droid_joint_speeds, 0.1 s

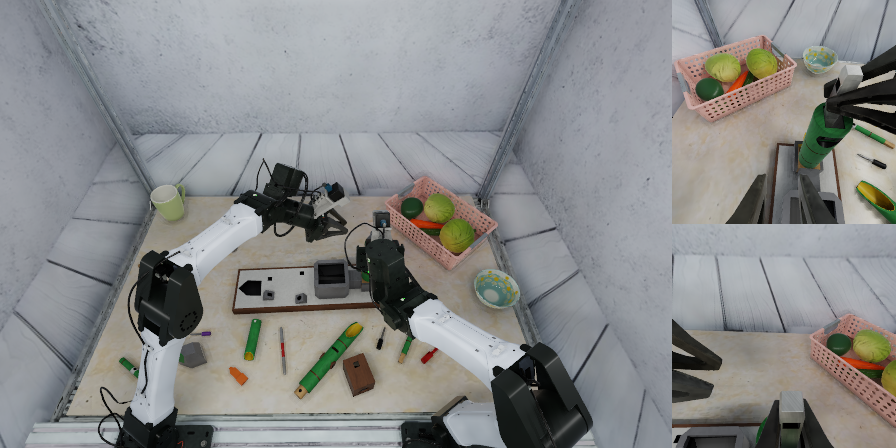R joints 33 75 44 15 30 8, 387 -160 236, 97 2 -25, 2 -100 1, 12. L joints -30 125 115 -34 44 33, 427 -83 222, 9 -86 -50, -99 -11 1, 25. Camera -127 -64 881, 65 0 -76, -1 -100 0

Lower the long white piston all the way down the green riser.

[0.01, 0.00, 0.00, 0.00, 0.01, 0.00, 1.00, 0.00, 0.00, 0.00, 0.00, 0.00, 0.00, 0.73]
